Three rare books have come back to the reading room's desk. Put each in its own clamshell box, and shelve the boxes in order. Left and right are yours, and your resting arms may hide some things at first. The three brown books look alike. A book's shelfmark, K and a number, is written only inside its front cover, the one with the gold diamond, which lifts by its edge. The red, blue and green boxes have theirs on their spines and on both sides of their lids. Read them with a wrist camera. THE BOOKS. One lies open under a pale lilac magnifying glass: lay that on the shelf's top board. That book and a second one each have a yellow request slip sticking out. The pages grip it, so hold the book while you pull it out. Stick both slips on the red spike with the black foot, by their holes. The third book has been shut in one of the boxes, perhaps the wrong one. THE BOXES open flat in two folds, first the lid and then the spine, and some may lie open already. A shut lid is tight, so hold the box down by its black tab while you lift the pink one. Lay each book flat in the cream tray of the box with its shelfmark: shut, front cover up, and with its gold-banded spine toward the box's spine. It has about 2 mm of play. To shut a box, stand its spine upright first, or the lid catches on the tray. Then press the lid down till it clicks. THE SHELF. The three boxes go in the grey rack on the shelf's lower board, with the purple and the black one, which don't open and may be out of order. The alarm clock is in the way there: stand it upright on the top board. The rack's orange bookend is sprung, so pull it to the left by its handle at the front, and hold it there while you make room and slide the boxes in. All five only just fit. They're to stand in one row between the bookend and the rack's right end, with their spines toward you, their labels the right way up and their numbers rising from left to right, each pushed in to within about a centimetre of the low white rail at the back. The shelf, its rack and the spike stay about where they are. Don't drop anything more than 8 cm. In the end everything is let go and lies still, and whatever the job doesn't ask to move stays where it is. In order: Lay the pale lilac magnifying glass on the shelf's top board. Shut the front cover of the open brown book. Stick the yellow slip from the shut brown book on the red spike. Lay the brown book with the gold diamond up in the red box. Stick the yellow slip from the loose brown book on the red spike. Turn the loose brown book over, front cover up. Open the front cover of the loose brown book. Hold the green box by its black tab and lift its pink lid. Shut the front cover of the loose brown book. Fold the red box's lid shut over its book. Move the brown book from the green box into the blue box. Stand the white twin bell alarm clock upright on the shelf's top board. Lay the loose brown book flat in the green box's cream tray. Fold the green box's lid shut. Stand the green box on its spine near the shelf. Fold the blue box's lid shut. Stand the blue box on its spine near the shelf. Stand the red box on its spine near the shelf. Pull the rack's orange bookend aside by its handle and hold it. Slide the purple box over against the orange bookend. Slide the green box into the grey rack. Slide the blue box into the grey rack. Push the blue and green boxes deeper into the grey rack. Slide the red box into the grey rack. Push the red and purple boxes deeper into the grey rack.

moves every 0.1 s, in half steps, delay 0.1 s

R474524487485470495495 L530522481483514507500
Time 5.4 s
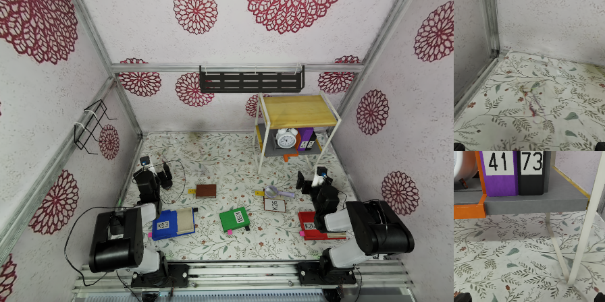C550 R597689371509516598600498492093 L422684374476529593597499526092

R449546475469440489495 L559546461463528516500
R438550457460412485489 L598552435449546526500
R428546445458396485491 L625550420442558531500
R425534443458388485487 L635548409437562534500
R422532436460384485491 L634554405433562537500
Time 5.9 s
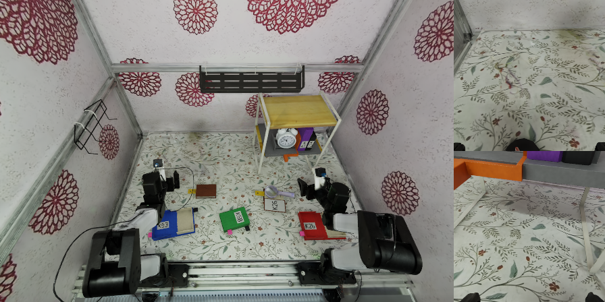C550 R593694367473535590594491532076 L439687365494547588599515499092

R425530428458384485487 L629550406433562537500
R430528421458386487491 L623538411439562538500
R435532414451388488487 L621532409441560539500
R441530407447388487491 L617530408443560539500
R447526418451396488490 L617530408441560539500
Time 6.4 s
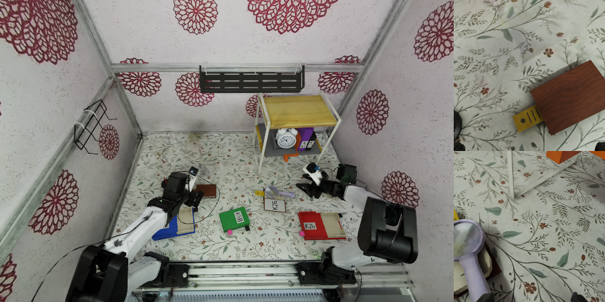C550 R587697364437558551558492581055 L469692352517576563582524449092

R449520430455400488495 L611532409440560541500
R449526443466426494494 L609528407440560541500
R454534448474454500500 L609524405441560539500
R468524448479478503500 L609522409445558537500
R482512464485488504500 L608520413445558535500
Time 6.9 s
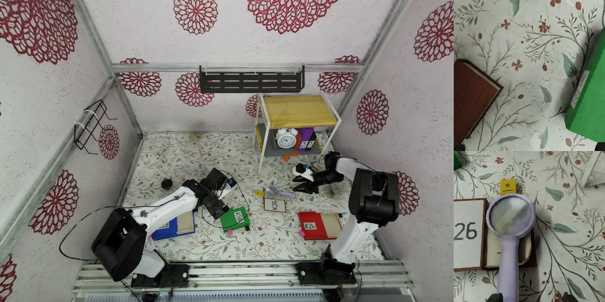C550 R580702362428568514520501598047 L496696339515595526548516414092

R489504472487494504500 L591526432457548527500
R490504474487496504500 L571530449466538521500
R492504474485498504500 L531538463479522515500
R492502474485498504500 L506544475486510510500
R492502476487498504500 L492528485491504507500
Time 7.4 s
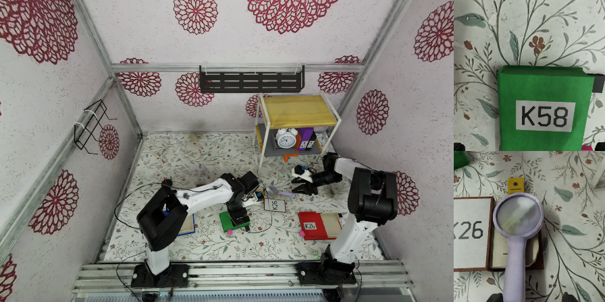C550 R580703361427568512519502598047 L513703333507600506526504404092

R493502483489498504500 L490518486493502505500
R496500489493498503500 L495510491495502503500
R497500493 L496508489495502503500
L494508489495502503500
R499496504 L491508490495502505500
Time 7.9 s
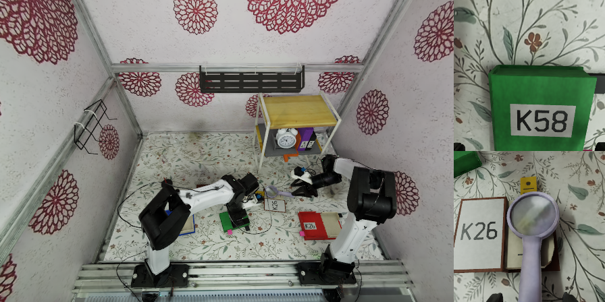C550 R579703358426567508518508598047 L512704333507600506526504404092

R499496504 L493508491495502503500
R499496504 L495506493495502503500
R499496504 L497504493
R499496504 L497502495
R499496504 L496500497
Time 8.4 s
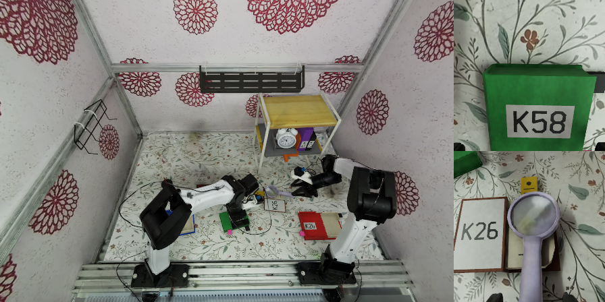C550 R579703358426567508517508598047 L512705332506600504525503403092

R499496504
R499496504
R499496504
R499496504
R499498504
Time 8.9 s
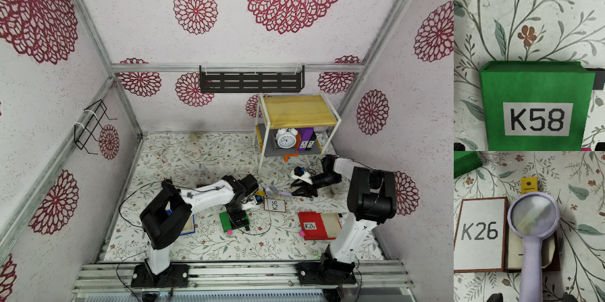C550 R579703358426567508517508598047 L512705332505600504525502403092

R499498504
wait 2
R490518509504504499495 L506514503502500498500
R479536515506508499495 L510530504503500494500
R471550505504510499493 L506544501
R468556495500510500495 L504550499501500496500
R480544497500508500500 L506542501
R491532505500504500500 L508534503503500496500
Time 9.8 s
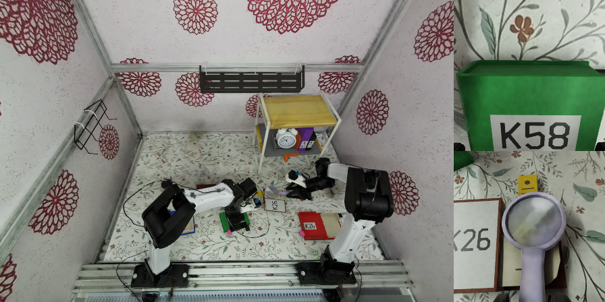C550 R574710358427567510519507598038 L510711331505600502525501403092

R499520506 L506520503502500498500
R500516498 L504512501
R499514494 L504506501
R499512494 L504504501
R499512492494502501500 L502504500
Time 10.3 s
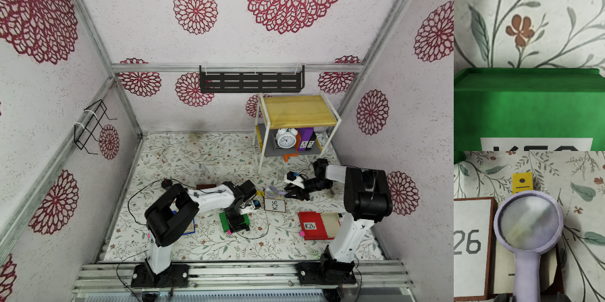C550 R573712359427567512519504598038 L511714331505600502525501403092

R499512492494502501500 L502504500
R499512492494502501473 L498504498500500500477
R499512492494502501473 L495504495498498502477
R500510488492502501486 L495480495497492504487
R501508484492502499489 L494456497497484504492
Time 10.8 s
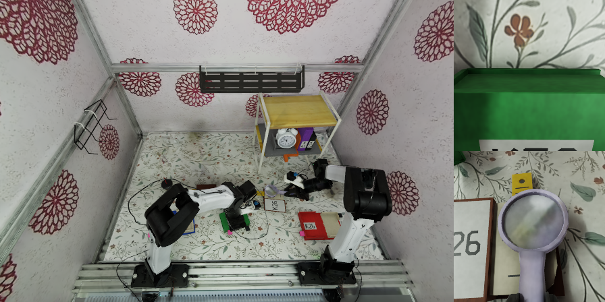C550 R573712359426566511520506598022 L511715331505600502525501403077

R500478474488502498489 L502450498500454502492
R500446462486502500489 L512446502504426499492
R504402442486508498490 L520454501507404495490
R510362431492514497490 L522460502509392493490
R514344415494520497490 L522464504511384494490
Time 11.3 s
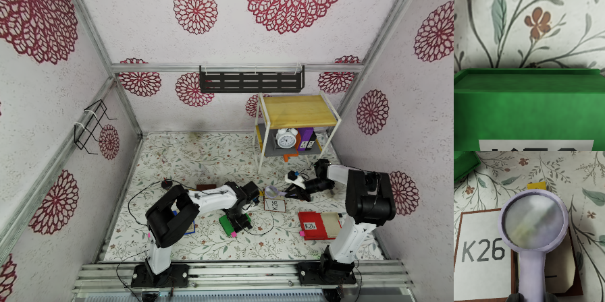C550 R572705354426566509522511597021 L511713327501600500553500415077

R517350401490526498490 L521464506511382496490
R520358406484536499490 L521464508511382496490
R523360415482544501490 L519468507511382496490
R530352456486558500490 L519480509509394495490
R539340495492570499490 L519488509509404495490
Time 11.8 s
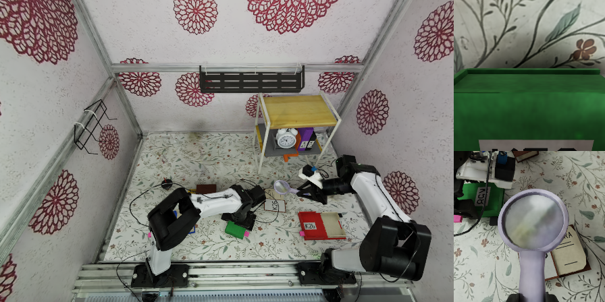C550 R575674340429566525540510591021 L514710324500600503594501465077

R547340536496580497490 L516506513509432497490
R554346562496590499490 L514520515509456497490
R558356579496596499490 L509524516508476499490
R562358588500600500490 L504526515508488499490
R564362602504600499490 L496516511508492503490
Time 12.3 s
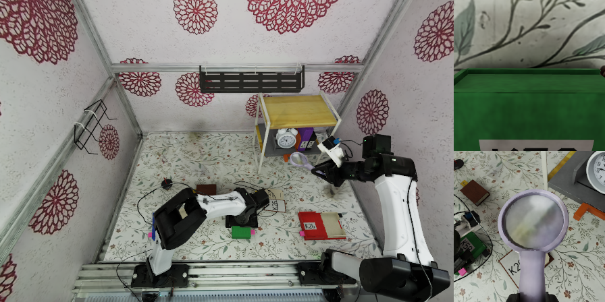C550 R582641349451567556581510558021 L517715323500600503600500496077

R568362613506602499490 L492508509506494503490
R566380635512596498490 L493508507504494503490
R566396651519592497490 L493508507504496503490
R558440662519576497490 L487508504501496506516
R550468669521564495490 L484508501501496506516
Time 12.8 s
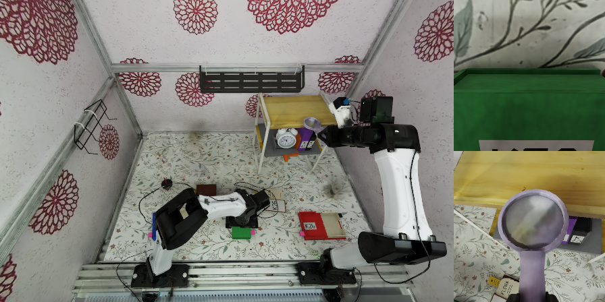C550 R587624374483568571598510514021 L517715323499600505600501496080

R544490658521552495490 L482482499501496508512
R536492646521542493490 L480454497498496510500
R529478615523530494490 L485422504503500509500
R523466589526522492490 L492396513508502503500
R522462550521516493490 L514398525524526504495
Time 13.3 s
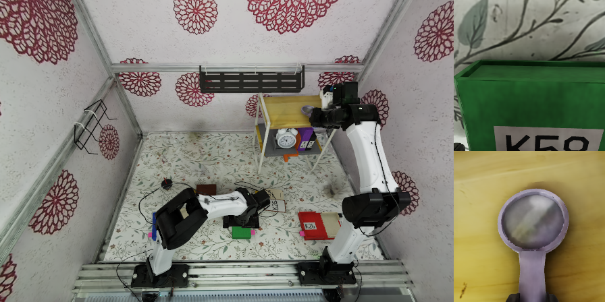C550 R590633397496570571599510496022 L516712323496600503600504497092

R519460530519514493490 L529408533537550506495
R519460519517510493490 L546436538549574512490
R518460515517510493490 L557456536556590516492
R518460515517508493490 L566466542560596516488
R518460515517508493490 L573470547564598517492
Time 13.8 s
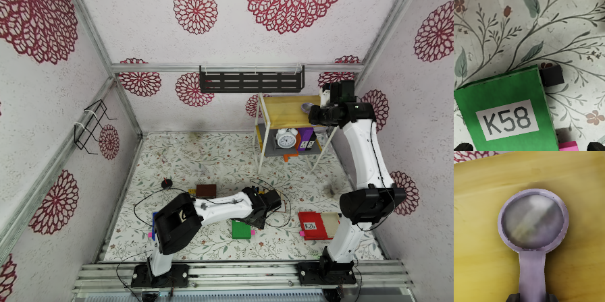C550 R590633400498569572599510493022 L524702325498597524592511464079

R514460515517508495490 L575474547566598517488
R510466512515506496490 L574480543566598519492
R507476509511502498490 L554480538550570515500
R502486502 L537476533535542506500
R500492500 L524472528522520502500
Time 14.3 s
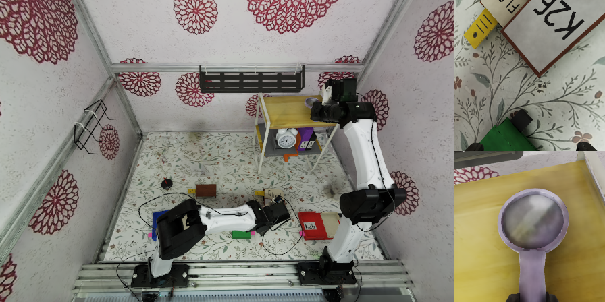C550 R592629403503564577599508490021 L535702329510587549558534426065

R500496498 L513478520516510501500
L507482517512504500500
L506482515511502498500
L504486513507500497500
L503488507
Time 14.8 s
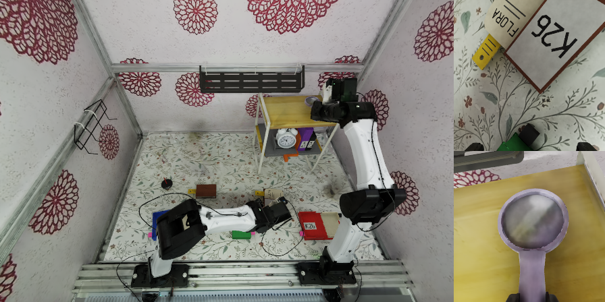C550 R592629403503563577599508490021 L537700331513583554552540425065

L502490502
R498500498 L502492502
R496500497 L502492500
R496500497 L502492500
L502492500
L502492500
L502494500
L502494500
L502494500
L502494500
L502494500
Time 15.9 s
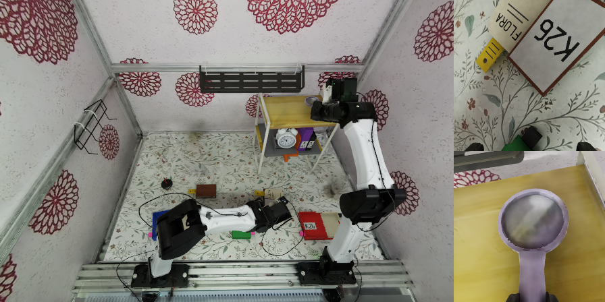C550 R592629403503563577599508490021 L537699332513583555552541425065

L502496500
hold
hold
L524498504515528505492
L545498508533556512492
L561500508546580516488
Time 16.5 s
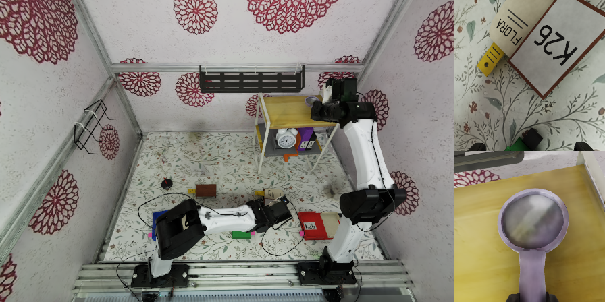C550 R592629403503563577599508490021 L539698332516581556549543424060

L565504509551592521492
L566504507552590519489
L568498507550586517493
L550506504538568513493
L534514502527552511500
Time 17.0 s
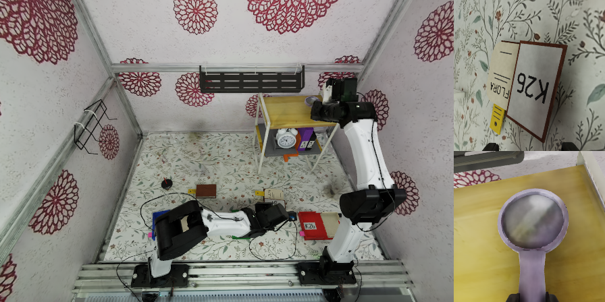C550 R592628403503563578599508490021 L549699334540567562501568427042

L518518501515532509500
L510522500507520507500
L507522495503512505500
L503526492499508504500
L501528494499506504500
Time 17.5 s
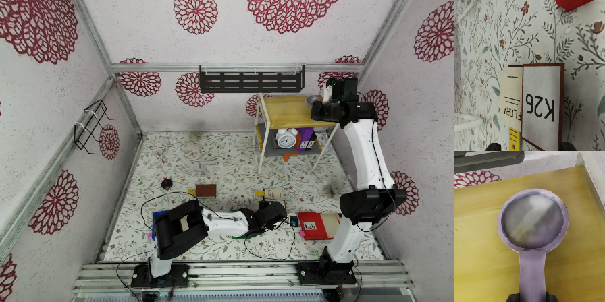C550 R592628403503563578599508490021 L551698335546563562491573432041

L501528494497506504500
L499528494497504504500
L497528493
L496522497
L498510498
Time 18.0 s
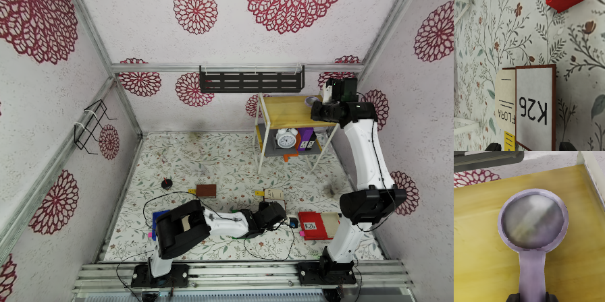C550 R592629403503563577599508490021 L551701334546565561489572432041

hold
hold
hold
L509508510500500498500
L517520517503500494500
L522530526
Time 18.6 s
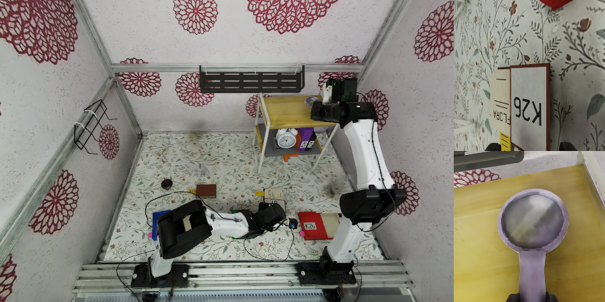C550 R592629403503563577599508490021 L551702335547565560489572432041

L523532530
L523524530500502498500
L526514529500502500500
L520484524496502501500
L511464516491502503500
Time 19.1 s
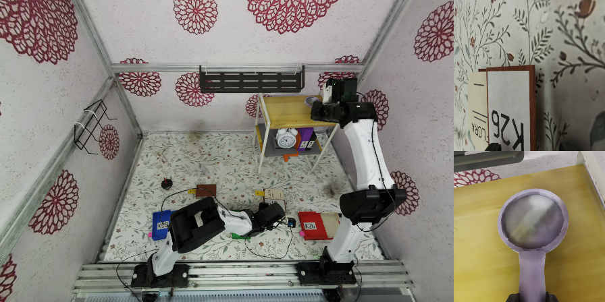C550 R592629403503563577599508490021 L553711339545566560487571431041

R501510504498502500490 L503450517475502506500
R501520508494502499490 L497444520460504509500
R500526512494500501490 L495438532448502509500
R499530516494500501490 L494440535442502508500
R499534520492500501490 L494462537438502510500
